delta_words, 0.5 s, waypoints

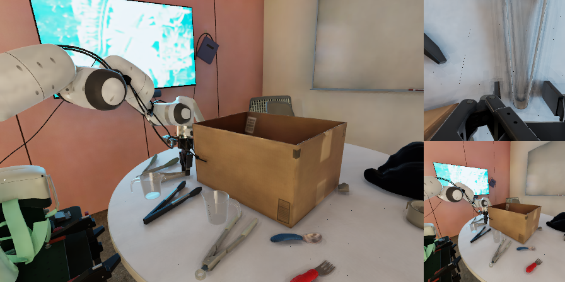R -144 444 975, -5 98 -21, -39 18 90, 54. Camera 460, -1 29 96, 100 5 0

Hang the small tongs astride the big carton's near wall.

R right 4 down 3 tipaway 1 tipright 1 open 1
